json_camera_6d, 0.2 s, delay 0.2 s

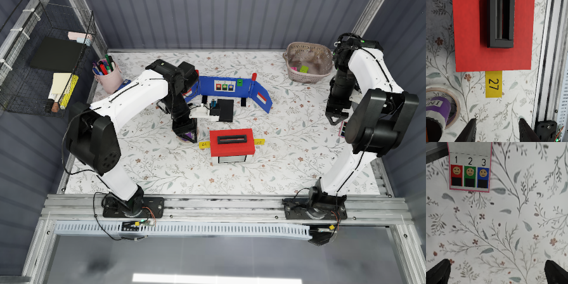R 423 -102 846, 19 58 79, -37 79 -49, 90. L -63 -22 802, 33 65 68, 5 71 -70, 39. Camera 840, -1 -47 -88
{"right": {"position": [0.423, -0.102, 0.846], "rotation": [0.910, 0.197, -0.366, -0.369, 0.789, -0.492], "gripper": 0.090}, "left": {"position": [-0.063, -0.022, 0.802], "rotation": [0.943, -0.269, -0.198, 0.054, 0.708, -0.704], "gripper": 0.039}}

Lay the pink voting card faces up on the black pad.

{"right": {"position": [0.498, -0.090, 0.917], "rotation": [0.817, 0.146, -0.558, -0.431, 0.799, -0.420], "gripper": 0.091}, "left": {"position": [-0.054, -0.029, 0.802], "rotation": [0.934, -0.276, -0.228, 0.047, 0.726, -0.686], "gripper": 0.040}}
